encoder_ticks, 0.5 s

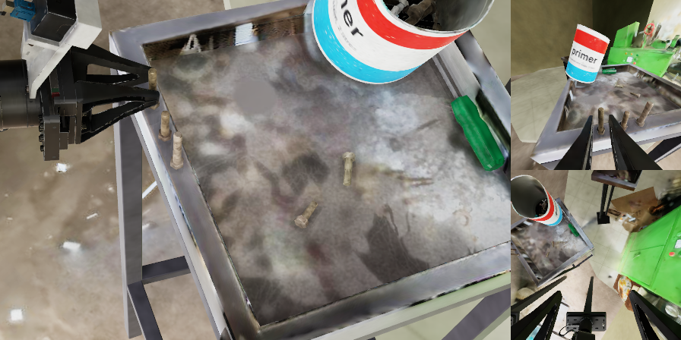R joints -12 76 98 -83 -6 -12, 276 -270 302, 48 0 -88, 2 -100 1, 95. L joints 13 122 39 62 74 18, 390 154 61, 47 -88 -10, -88 -47 3, 24. Camera -7 16 692, 49 3 -87, 27 -96 12
1911,2916,3158,1100,1984,1913,95,2201,3438,2497,2751,2894,2253,24

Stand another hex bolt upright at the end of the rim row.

1911,2916,3158,1100,1984,1913,95,2201,3441,2496,2766,2895,2245,24
